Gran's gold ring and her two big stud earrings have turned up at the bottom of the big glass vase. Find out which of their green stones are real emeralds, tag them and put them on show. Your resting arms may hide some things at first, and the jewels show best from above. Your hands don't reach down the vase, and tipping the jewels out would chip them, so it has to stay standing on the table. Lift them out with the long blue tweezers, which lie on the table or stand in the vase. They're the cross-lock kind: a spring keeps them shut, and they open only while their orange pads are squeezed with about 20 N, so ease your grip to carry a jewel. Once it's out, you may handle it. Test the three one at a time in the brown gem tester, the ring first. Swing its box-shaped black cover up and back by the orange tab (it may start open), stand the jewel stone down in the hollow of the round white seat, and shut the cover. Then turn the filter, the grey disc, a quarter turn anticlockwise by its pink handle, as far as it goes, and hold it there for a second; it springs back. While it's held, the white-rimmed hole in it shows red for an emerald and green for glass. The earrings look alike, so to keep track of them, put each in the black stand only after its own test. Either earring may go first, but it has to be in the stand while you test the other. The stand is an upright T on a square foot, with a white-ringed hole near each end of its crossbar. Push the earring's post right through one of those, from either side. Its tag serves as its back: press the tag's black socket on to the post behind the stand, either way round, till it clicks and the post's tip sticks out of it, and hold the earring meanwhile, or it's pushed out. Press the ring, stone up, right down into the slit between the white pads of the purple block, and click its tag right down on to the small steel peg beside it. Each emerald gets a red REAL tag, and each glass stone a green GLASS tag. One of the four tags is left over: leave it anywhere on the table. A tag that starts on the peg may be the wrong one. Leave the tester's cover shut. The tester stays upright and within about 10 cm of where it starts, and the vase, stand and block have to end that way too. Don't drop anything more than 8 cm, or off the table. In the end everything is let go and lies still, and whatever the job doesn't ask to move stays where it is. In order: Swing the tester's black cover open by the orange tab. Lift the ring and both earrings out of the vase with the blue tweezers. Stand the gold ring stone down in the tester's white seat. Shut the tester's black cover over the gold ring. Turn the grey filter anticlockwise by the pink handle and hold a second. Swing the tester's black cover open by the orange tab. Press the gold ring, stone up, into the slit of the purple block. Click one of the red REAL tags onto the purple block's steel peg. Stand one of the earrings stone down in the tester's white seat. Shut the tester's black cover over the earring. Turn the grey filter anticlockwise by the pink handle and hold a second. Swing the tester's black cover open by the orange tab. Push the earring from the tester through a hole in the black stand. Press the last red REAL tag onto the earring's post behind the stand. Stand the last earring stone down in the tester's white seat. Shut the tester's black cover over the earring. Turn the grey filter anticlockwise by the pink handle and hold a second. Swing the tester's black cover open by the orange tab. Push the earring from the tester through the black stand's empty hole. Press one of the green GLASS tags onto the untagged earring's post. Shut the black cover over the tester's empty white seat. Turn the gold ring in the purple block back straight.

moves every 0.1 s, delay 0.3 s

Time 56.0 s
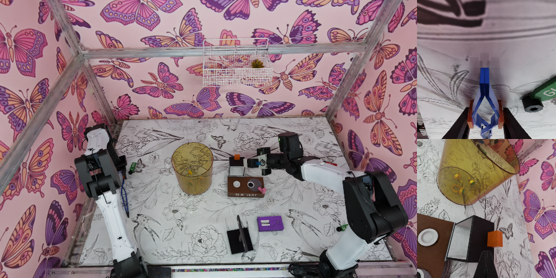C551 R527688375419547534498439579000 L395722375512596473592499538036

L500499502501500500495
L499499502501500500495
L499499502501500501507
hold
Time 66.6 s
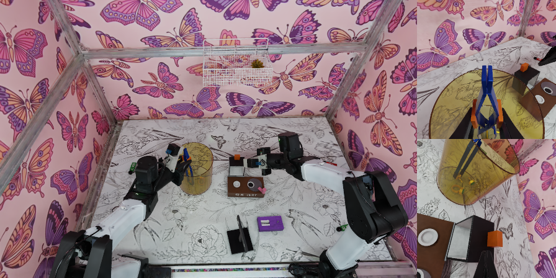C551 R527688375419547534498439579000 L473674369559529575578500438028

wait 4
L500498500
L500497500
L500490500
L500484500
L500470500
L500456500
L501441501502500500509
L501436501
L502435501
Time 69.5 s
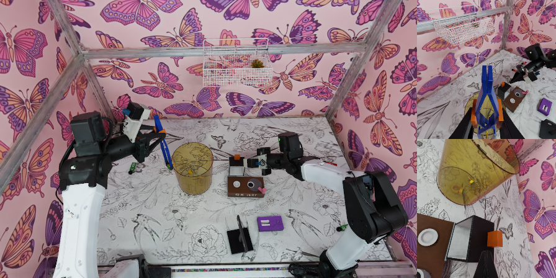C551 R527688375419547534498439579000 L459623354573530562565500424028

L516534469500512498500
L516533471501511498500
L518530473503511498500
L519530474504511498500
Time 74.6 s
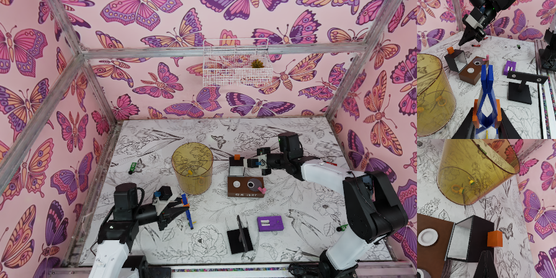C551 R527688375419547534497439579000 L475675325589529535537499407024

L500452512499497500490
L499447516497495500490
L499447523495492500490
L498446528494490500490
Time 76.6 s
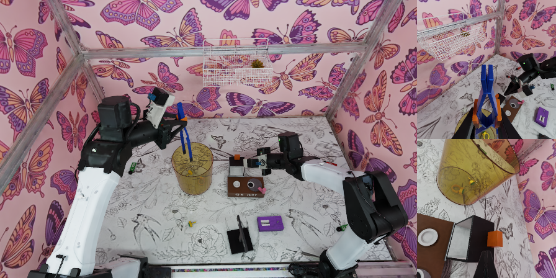C551 R527688375419547534497439579000 L475618364574529561564499423024

L491534529505492499490
L491537526505493499490
L492524521504494500490
L490525518504494500490
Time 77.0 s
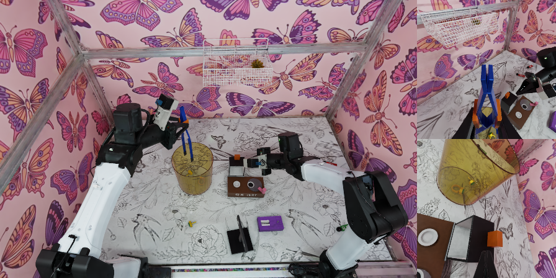C551 R527688375419547534497439579000 L475633374569531565569498428024

L488527517505494500490
L487540515504494500490
L489529513504495500490
L490525513505496499490
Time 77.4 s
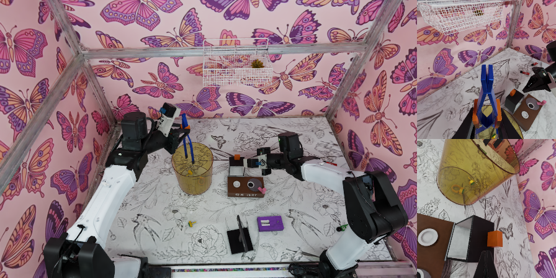C551 R527688375419547534497439579000 L474642377568531566570498429024

L491521513506496499490
L492526511504497499490
L493525510503497500490
L494519508503497500490
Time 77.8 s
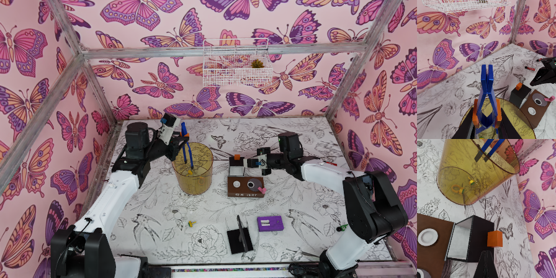C551 R527688375419547534497439579000 L472654378567530568571499430024

L494514507504497500490
L494513507504497500490
L494513507503497500490
L494514506502497500490
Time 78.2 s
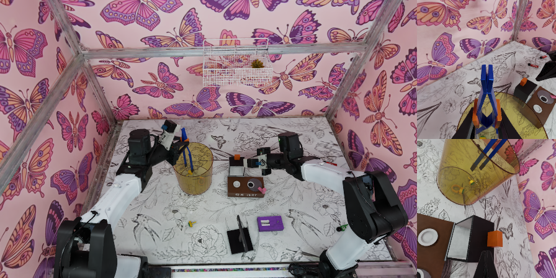C551 R527688375419547534497439579000 L472661379567530568572498430024

L493511505502497500490
L493511505502497500490
L494512505
L494512505
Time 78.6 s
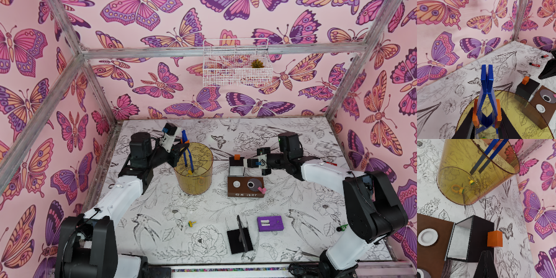C551 R527688375419547534497439579000 L472663379567529568572499430024

L495510505
L495507504
L494505504
L495506504
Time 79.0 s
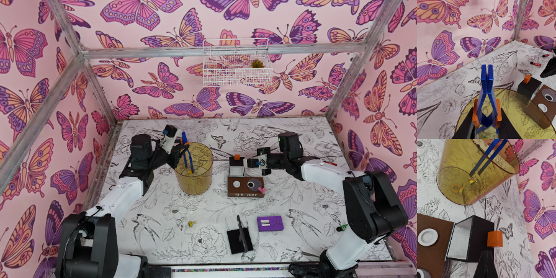C551 R527688375419547534497439579000 L472666380567529569572499430024

L494507503
L495506503
L496504503
L497500503
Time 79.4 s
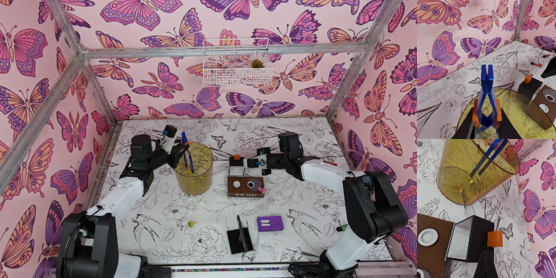C551 R527688375419547534497439579000 L472666380567528569572500431024

L498500502
hold
hold
hold
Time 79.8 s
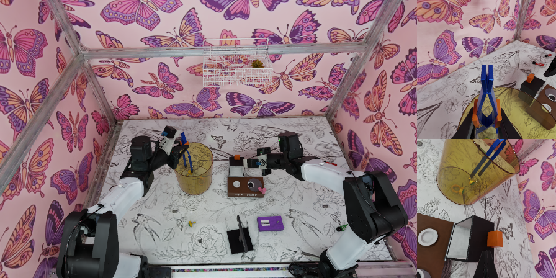C551 R527688375419547534497439579000 L471667380566528570573500431024

hold
hold
L501503500
L502504500
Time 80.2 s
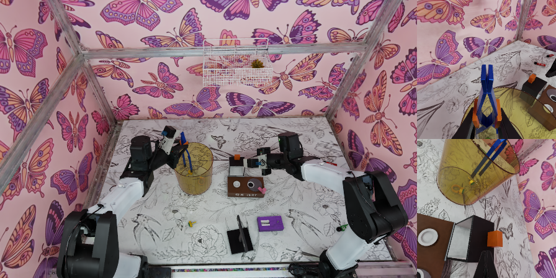C551 R527688375419547534497439579000 L471667381565528571573501432024

L503508502
L504510503
L505508502
L504506501
L504503501
L504503501
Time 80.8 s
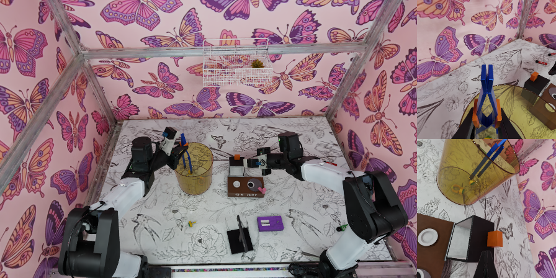C551 R527688375419547534497439579000 L470671382564530571574500433024

L504505500
L504506499
L504504499
L504502500
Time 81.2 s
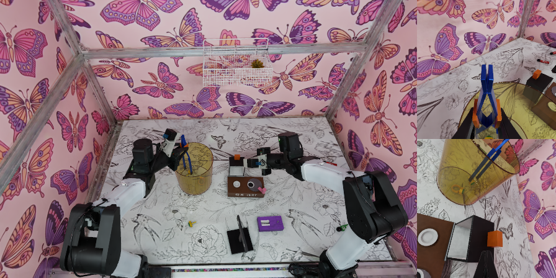C551 R527688375419547534497439579000 L470673382564529571574500433024

L505501500
L504500500
L504500499
L504499499
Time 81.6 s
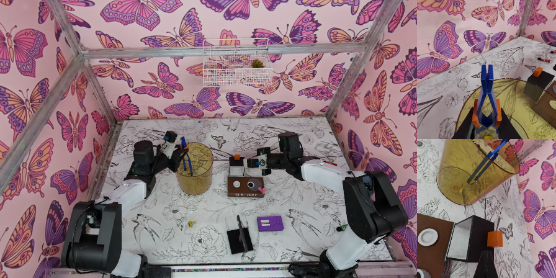C551 R527688375419547534497439579000 L470675382564529571574500433024

L504499499
L504499499
L504499499
L504499499
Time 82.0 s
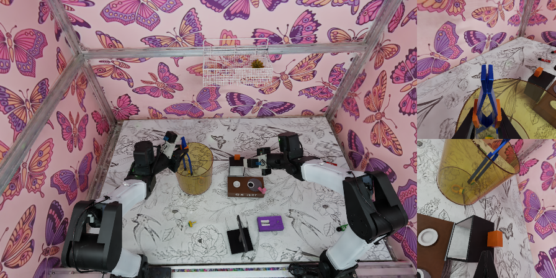C551 R527688375419547534497439579000 L470675382564529571574501433024

L504499499
L503499499
hold
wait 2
L500500500500500500509
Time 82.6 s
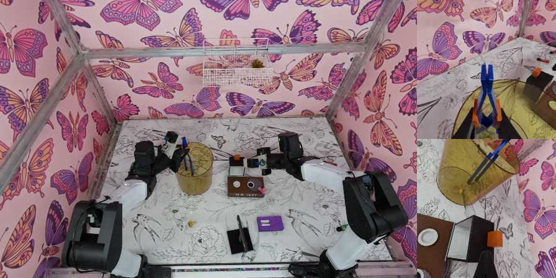C551 R527688375419547534497439579000 L471675382565528571574500433024

hold
hold
L500500500500500500509
hold
hold
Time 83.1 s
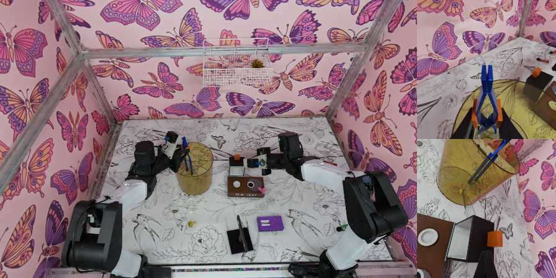C551 R527688375419547534497439579000 L471675382565528571574500432027

hold
hold
hold
hold
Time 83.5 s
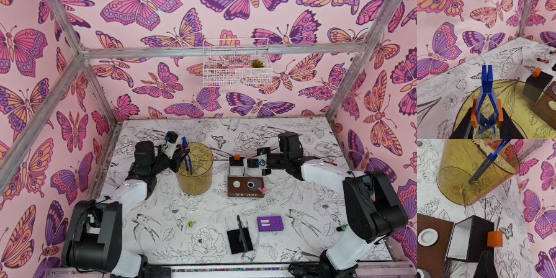C551 R527688375419547534497439579000 L471675382565528571574500432028

L500500500500500500509
hold
L500498500
L500496500
L500489500
L500481500
L500466500
L500451499
L501434497
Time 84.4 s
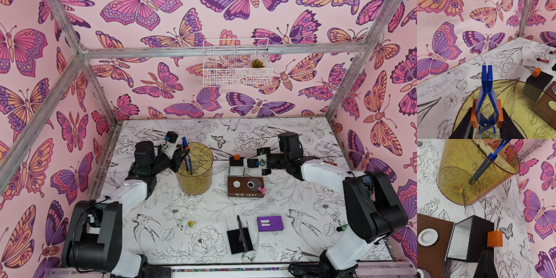C551 R527688375419547534497439579000 L471675382565529571574500432028

L502428494
L504428490
L504431488497499500500
L502435485495499502500
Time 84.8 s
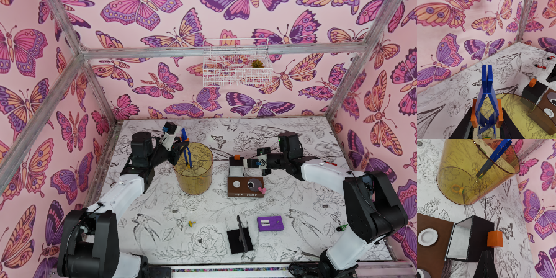C551 R527688375419547534497439579000 L472661383565527571574501432028

L498437484495498503500
L488443484496496507500
L480449484497495511500
L467460485498493517500
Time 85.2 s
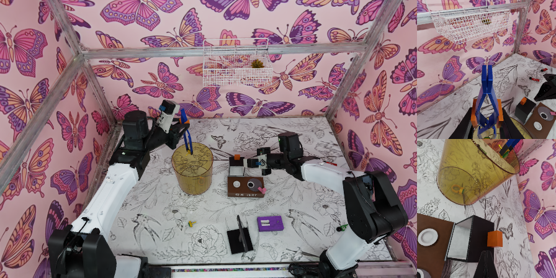C551 R527688375419547534497439579000 L474634382565525572573503432028

L456469488499492522500
L447479492499490526500
L445484493498490528500
L446485491498490529500
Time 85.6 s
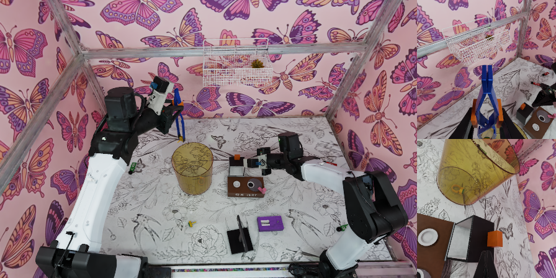C551 R527688375419547534497439579000 L467612378559527576576515436028

L447485488499491529500
L452498484495492527500
L456511482492493525500
L467533480486495520500
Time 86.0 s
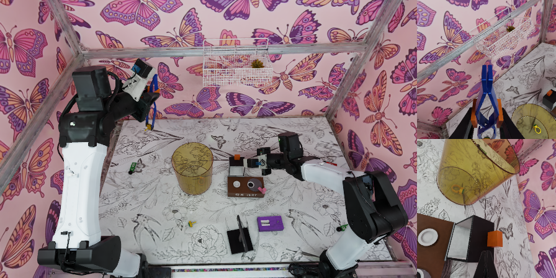C551 R527688375419547534497439579000 L453603379543535583577534445028

L474546480482496516500
L482544481483497512500
L486538481486497510500
L489528481490498508500
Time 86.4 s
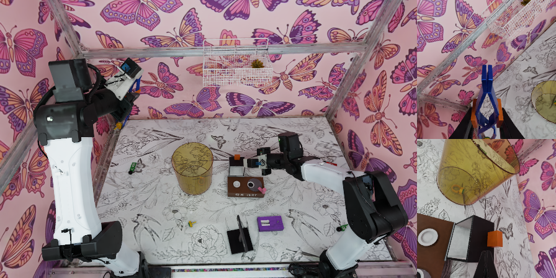C551 R527688375419547534497439579000 L441603376529547584571548449028

L490521480492498506500
L492514482494498505500
L493511484495498504500
L493510485496498503500
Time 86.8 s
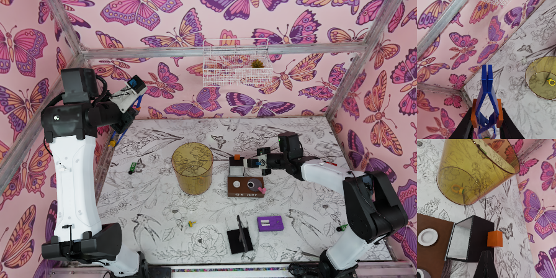C551 R527688375419547534497439579000 L438617373523562575569545442028

L494509486496499503500
L495507486497499503500
L495505487497499503500
L495506486497499503500
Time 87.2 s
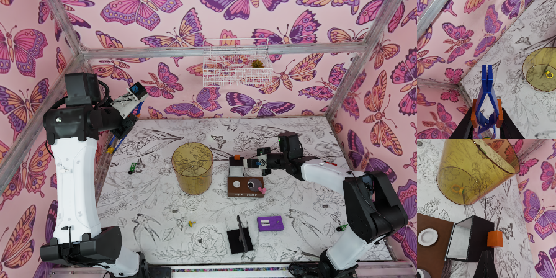C551 R527688375419547534497439579000 L436621371521566572568543441028

L495504487498499502500
L496502488
L496499489
L496497490
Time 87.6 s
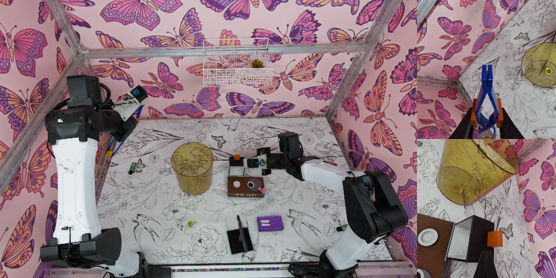C551 R527688375419547534497439579000 L436624371519569570568542440028

L496497490
L496497489
L497498490
L498499493
L500501497
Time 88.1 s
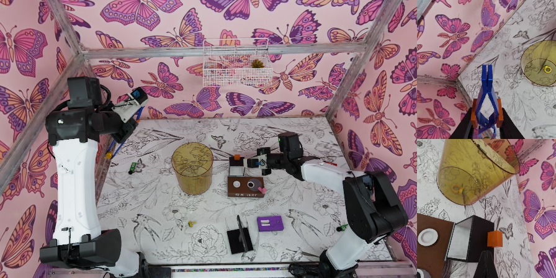C551 R527688375419547534497439579000 L435624369519569570568543440028

L500503500
L500502502
L500501502
L500501502
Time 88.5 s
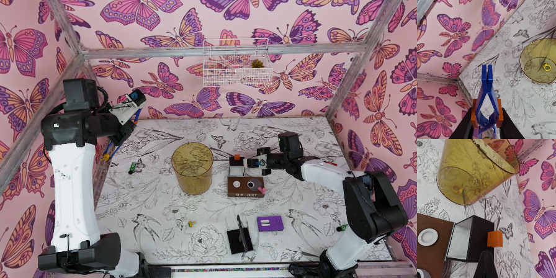C551 R527688375419547534497439579000 L435624367518569570568543440028

L500501502
L500501502
L500501502
L500501502
L500501502
L498515498495499502500
L496529493491498503500
L494542488487498505500
L495531488490498504500
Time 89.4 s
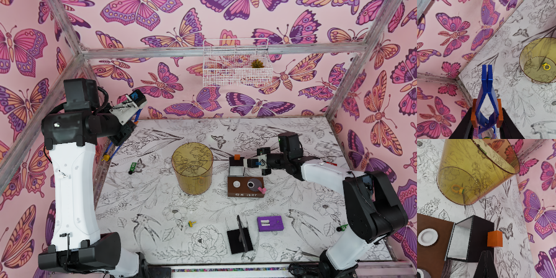C551 R527688375419547534497439579000 L435624367518570569568543440028

L495525485492498505500
L495525483492498505500
L495534481489498506500
L496526486492499505500
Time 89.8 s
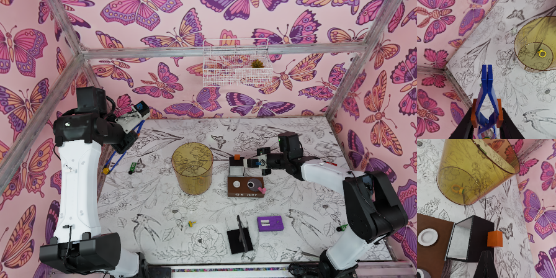C551 R527688375419547534497439579000 L433637366514580559568535436028

L496527486491499505500
L496529485491499506500
L496535483489499506500
L498526486492499505500
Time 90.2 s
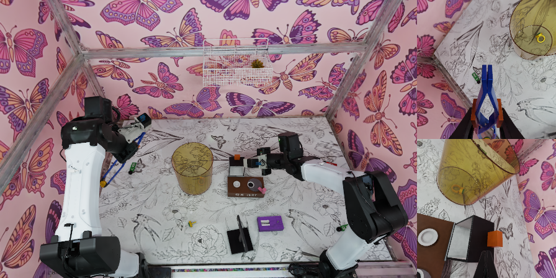C551 R527688375419547534497439579000 L431648361509587549568530433028

L497525488492499505500
L496528488492499506500
L495536485489499506500
L497528487491499505500
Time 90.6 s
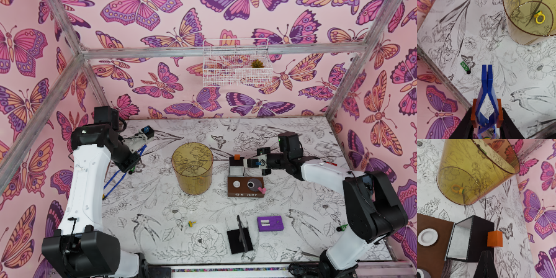C551 R527688375419547534497439579000 L429660357505593537568524431028

L496528488491498505500
L496532488489498505500
L495542485486498505500
L496534487488498504500
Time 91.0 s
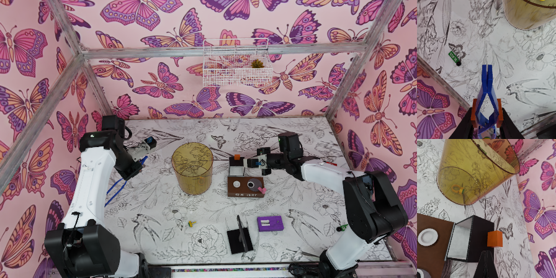C551 R527688375419547534497439579000 L428670353500596527568520429028

L496534487488498505500
L496534487488497505500
L495542484485497506500
L496534486487497505500
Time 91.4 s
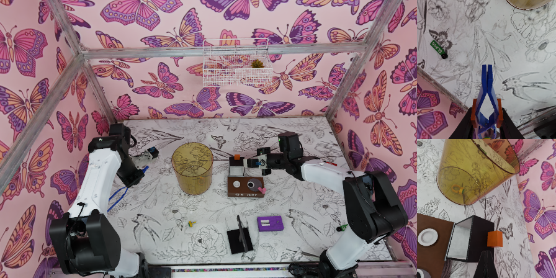C551 R527688375419547534497439579000 L426682349495599514568513428028

L496534486488497505500
L496534486488497505500
L496541483486497506500
L496543482486498505500
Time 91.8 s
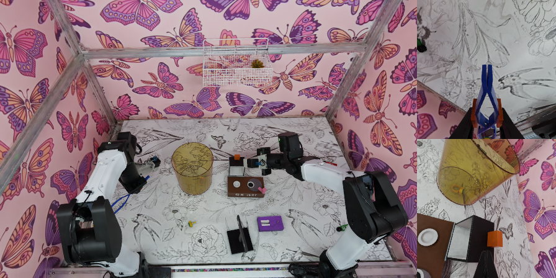C551 R527688375419547534497439579000 L424692347491600502569508428028

L497538485488498505500
L497530488491498504500
L498519491494498504500
L499516491495499503500
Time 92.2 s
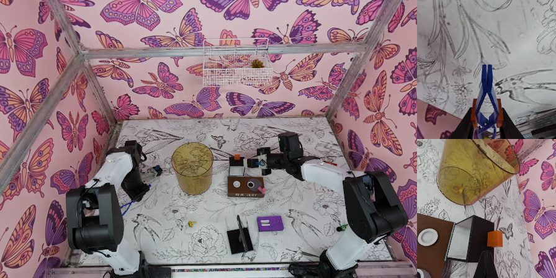C551 R527688375419547534497439579000 L423705343488599490570501429028

L500515491496499502500
L501516490495499502500
L501514489495500501500
L501511490495500501500
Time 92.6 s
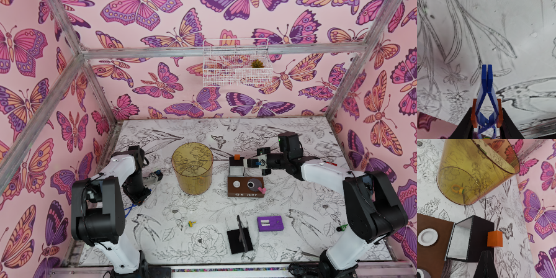C551 R527688375419547534497439579000 L422712343486598487571501430028

L502510491496500501500
L502510490495500501500
L502509489495500501500
L502509489495500501500
